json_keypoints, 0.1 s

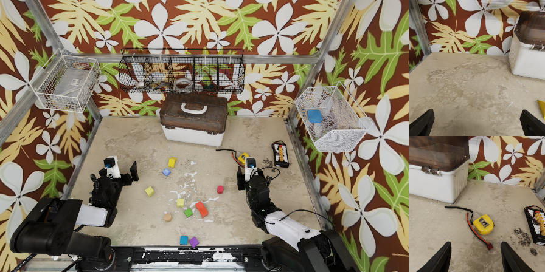R 321 -238 135, 95 4 -30, 7 -99 9, 59. L 343 294 125, 98 2 -19, 3 -100 4, 96. Camera -108 -60 898, 62 0 -78, 0 -100 0
{"right": {"points": [206.5, -243.7, 170.8, 318.0, -199.3, 131.5, 323.8, -277.6, 138.5]}, "left": {"points": [224.9, 291.6, 147.9, 344.2, 236.2, 126.9, 341.0, 351.6, 122.4]}}

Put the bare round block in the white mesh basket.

{"right": {"points": [184.8, -213.9, 176.5, 292.2, -173.4, 124.2, 296.9, -250.8, 131.9]}}
